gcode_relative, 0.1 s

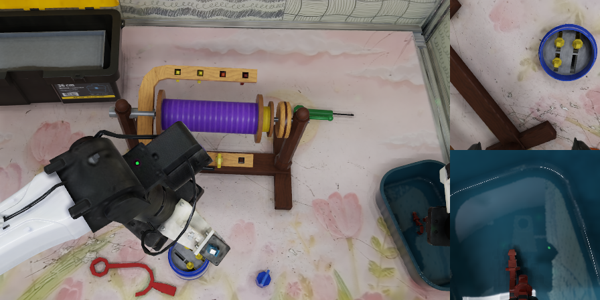R 223 -449 60, 40 -2 -92, -5 -100 0, 5. L 197 34 196, 16 -24 -96, -74 61 -27, 56. Camera -3 -11 843, 43 -4 -90, -1 -100 4

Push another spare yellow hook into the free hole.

T1 G91 G1 X0.0 Y0.0 Z0.0 A0.0 B0.0 C0.0 S0.0
T2 G91 G1 X-2.6 Y-3.2 Z-10.9 A3.4 B0.0 C0.0 S56.3
